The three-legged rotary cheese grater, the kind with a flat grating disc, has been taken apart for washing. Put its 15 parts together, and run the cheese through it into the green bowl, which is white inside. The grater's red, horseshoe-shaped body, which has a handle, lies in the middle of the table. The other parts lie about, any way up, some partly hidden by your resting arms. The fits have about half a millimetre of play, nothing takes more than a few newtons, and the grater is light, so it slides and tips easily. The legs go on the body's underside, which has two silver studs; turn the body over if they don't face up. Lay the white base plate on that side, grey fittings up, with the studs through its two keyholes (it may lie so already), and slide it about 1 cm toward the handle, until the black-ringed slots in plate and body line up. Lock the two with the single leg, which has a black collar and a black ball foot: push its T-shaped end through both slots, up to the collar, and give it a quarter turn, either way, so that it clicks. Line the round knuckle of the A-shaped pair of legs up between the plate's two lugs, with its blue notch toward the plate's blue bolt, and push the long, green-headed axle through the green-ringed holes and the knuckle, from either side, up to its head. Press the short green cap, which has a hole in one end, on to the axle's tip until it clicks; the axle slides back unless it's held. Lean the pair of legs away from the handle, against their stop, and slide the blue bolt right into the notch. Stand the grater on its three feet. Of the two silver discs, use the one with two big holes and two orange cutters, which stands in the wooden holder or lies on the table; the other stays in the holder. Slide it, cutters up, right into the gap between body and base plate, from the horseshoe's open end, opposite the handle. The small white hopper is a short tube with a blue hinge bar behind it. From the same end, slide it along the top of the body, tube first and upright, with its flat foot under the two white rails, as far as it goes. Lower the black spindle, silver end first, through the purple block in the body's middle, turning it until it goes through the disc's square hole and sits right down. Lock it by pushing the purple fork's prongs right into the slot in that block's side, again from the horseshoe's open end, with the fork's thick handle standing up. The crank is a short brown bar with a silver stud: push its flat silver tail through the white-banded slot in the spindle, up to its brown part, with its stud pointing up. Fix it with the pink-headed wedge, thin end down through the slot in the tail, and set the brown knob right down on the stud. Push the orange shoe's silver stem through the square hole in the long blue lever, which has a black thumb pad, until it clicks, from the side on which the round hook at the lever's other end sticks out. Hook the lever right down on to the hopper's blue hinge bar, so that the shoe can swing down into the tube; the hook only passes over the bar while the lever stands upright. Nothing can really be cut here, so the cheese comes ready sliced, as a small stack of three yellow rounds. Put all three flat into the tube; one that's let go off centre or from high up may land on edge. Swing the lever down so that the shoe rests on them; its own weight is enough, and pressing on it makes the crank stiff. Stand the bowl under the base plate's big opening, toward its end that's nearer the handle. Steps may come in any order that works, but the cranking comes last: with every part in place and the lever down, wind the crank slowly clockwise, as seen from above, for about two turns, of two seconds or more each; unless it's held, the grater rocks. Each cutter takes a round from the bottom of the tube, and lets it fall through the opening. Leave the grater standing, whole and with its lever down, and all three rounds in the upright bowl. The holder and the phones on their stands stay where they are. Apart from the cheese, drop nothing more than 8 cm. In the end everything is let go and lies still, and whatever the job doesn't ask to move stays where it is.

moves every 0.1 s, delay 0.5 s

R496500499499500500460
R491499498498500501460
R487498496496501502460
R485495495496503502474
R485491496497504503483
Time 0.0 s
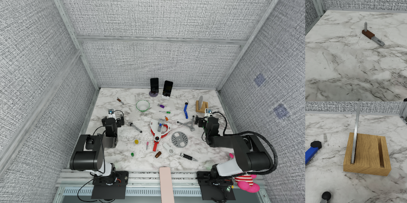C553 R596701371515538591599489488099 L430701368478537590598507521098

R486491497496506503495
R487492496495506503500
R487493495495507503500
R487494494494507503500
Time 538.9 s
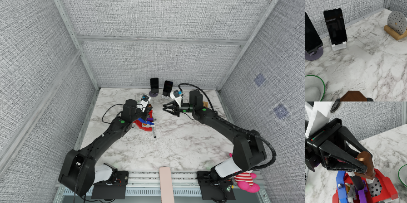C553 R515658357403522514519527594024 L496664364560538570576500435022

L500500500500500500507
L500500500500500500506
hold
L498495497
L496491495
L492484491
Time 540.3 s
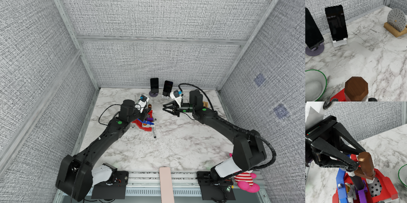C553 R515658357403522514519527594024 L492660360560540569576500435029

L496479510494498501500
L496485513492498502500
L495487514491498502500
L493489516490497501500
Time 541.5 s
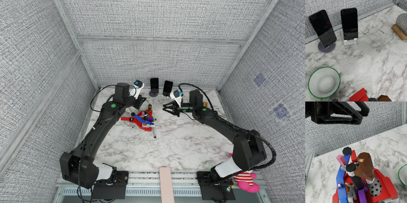C553 R515658357403522514519527594024 L485647371553554566581492442029

L486521513483494499500
L486522512484494498500
L484524516483493498500
L488518510487495498500
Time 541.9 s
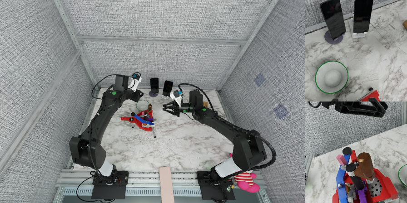C553 R515658357403522514519527594024 L479652382548564560585484450029

L488521508487495498500
L488523506487495498500
L485526511487494497500
L488521508489495497500
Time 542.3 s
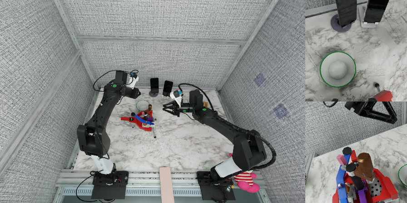C553 R515658357403522514519527594024 L474661389544573552588477458029

L489525505489495497500
L490525505489495497500
L490527507489495497500
L491523506491495498500
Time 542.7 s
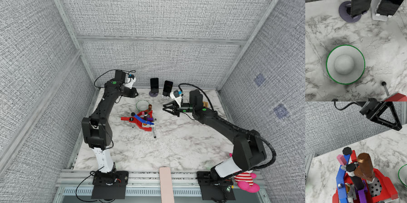C553 R515658357403522514519527594024 L469670393542578546590472465029

L492521502491496498500
L494516501493496498500
L495514501494496498500
L495514501494497497500
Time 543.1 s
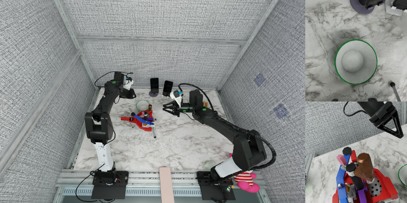C553 R515658357403522514519527594024 L465680396541582540591468472029

L496512501495497497500
L497510501496497498500
L498508501496498498500
L499508501496498498500
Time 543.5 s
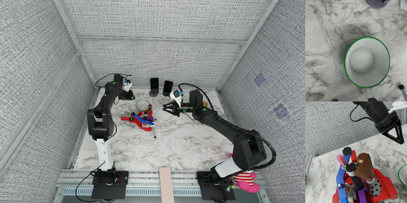C553 R515658357403522514519527594024 L462687398540584536591466478029

L498510500496498498500
L498509501496498498500
L499504501497498498500
L500503500497498498500
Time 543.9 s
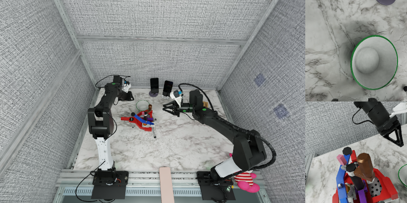C553 R515658357403522514519527594024 L460691398540585534591465480029

L501500499498498498500
L501498499498498498500
L501498499498499498500
L501499498498499498500
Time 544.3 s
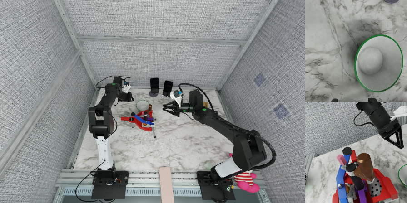C553 R515658357403522514519527594024 L460694399540585533591464481029

L501498498
L500499498
hold
hold
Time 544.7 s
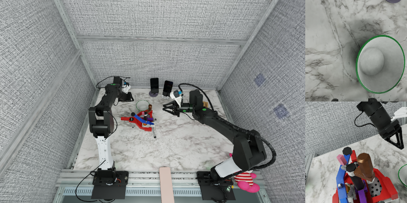C553 R515658357403522514519527594024 L460694399540585533591464482029

hold
hold
hold
hold
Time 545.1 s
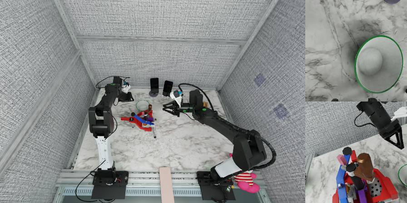C553 R515658357403522514519527594024 L460694399541585533591462483029

hold
hold
L506509502
L511519504
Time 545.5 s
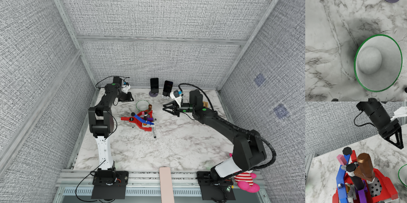C553 R515658357403522514519527594024 L460694398542585532591462483029

L517531507500501500500
L518539507
L518535505
L515530505
L512522506503501501500
L510520507503501501500
L509519504
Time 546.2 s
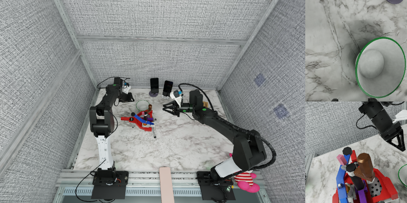C553 R515658357403522514519527594024 L462700400542585531591461484029

L508518503
L507516502
L506515501
L506515500
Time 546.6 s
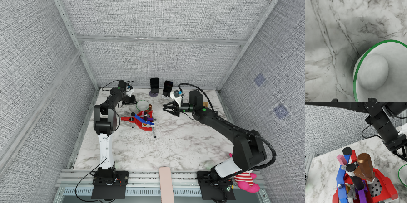C553 R515658357403522514519527594024 L466707402543585531590461483029

L506516500
L507517500
L505515500
L504512498
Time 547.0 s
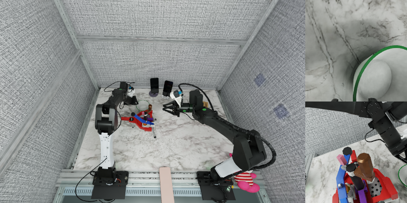C553 R515658357403522514519527594024 L467710403543585531590460482029

L502509498
L501508498
L502507498
L502507498
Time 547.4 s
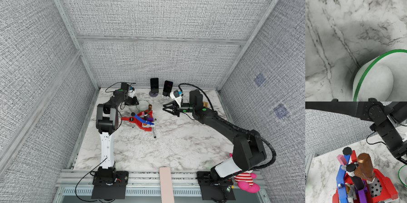C553 R515658357403522514519527594024 L469713404544584531590460482029

L501506498
L501503499
hold
hold
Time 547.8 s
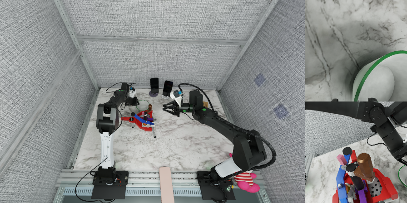C553 R515658357403522514519527594024 L469714404544584531590460482029

hold
hold
hold
L500499499500500500471
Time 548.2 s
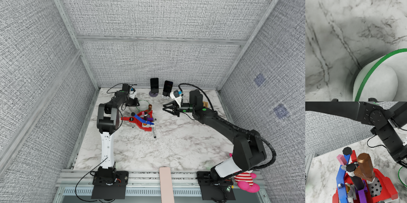C553 R515658357403522514519527594024 L469715403542585531591462482029

L500500499500500500471
L500499500500500500490
L499500500500500501495
L499500500500500501495
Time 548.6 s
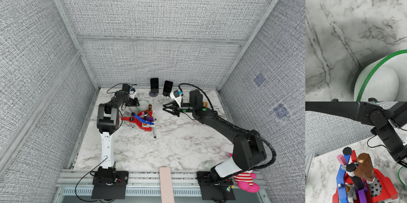C553 R515658357403522514519527594024 L469715403542585531591462482029

L499500500500500501495
hold
hold
hold
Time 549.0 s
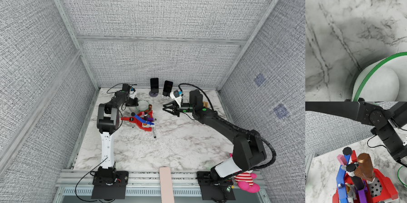C553 R515658357403522514519527594024 L470715403542585531591461482006

hold
L500493499
L500487499
L500477498500501501495
L500467497500503501495
L500467495500508501495
L503468495503513501495
L505473494503517500495
L505480490502520500495
L506482490502521499495
L507487489501521499495
L507493487500521498495
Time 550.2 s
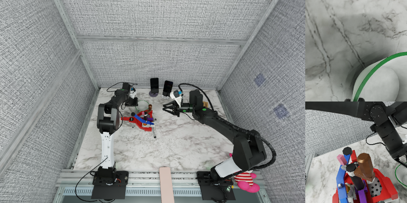C553 R515658357403522514519527594024 L469712401539588527592465480006

L508495487499520497495
L509494487499520496495
L509492488499520495495
L510491488499520494495
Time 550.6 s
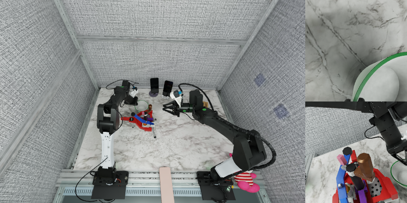C553 R515658357403522514519527594024 L469708399539590521588470464006

L510491487499519494495
L509492486499518493495
L509492485498518493495
L509492487498517492495
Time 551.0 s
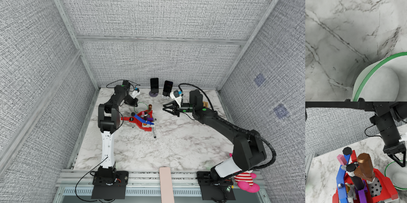C553 R515658357403522514519527594024 L469709396539591513582472449006

L510492488498516492495
L509492487498514492495
L510492486498513492495
L511493486498511492495
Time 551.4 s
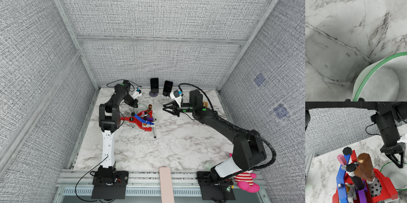C553 R515658357403522514519527594024 L469709393541591506572472437006

L514496485498510492495
L515497487498508492495
L515498486497506493495
L514496489497504493495
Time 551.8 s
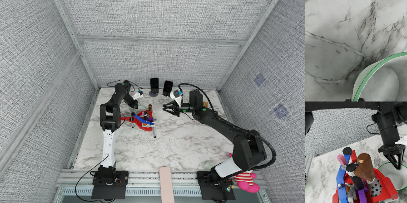C553 R515658357403522514519527594024 L470709391542591500562471427006

L512495490498502493495
L513496489499501493495
L514497487499501493495
L516491484500501492495
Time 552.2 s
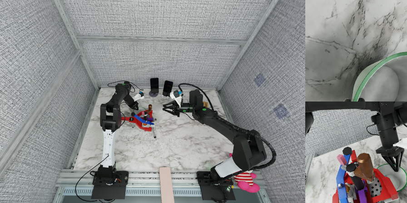C553 R515658357403522514519527594024 L471710388542591496557471423006

L516490482501501493495
L515491482500500494495
L514492483499500495495
L512494485499500495495
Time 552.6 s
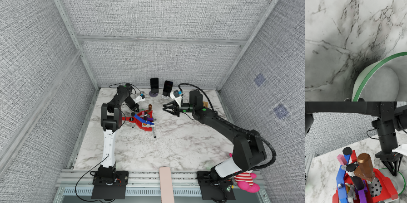C553 R515658357403522514519527594024 L473714386543590494555468423006

L510494485499500496495
L510496484498500496495
L510496485497501496495
L509499486497501497495
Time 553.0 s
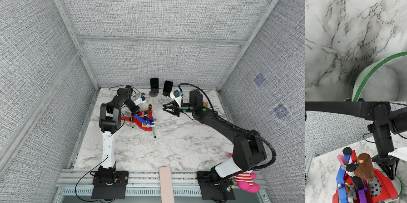C553 R515658357403522514519527594024 L475714382545589495554469422006

L509502487496501497495
L509503487496501497495
L509503488496501497495
L508503488496501497495
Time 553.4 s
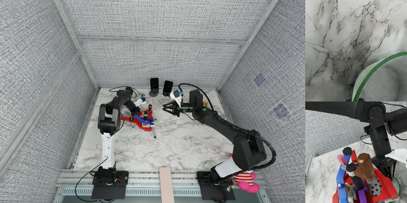C553 R515658357403522514519527594024 L475714380545589497555470422006

L509503488495501497495
L509503488495501497495
L509503488495501497495
L508503489495501497495
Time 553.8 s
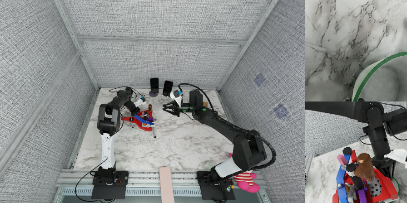C553 R515658357403522514519527594024 L475714380546589498555471422006

L507503489496501498495
L507502490496501498495
L506502491496501498495
L504501493497501499495
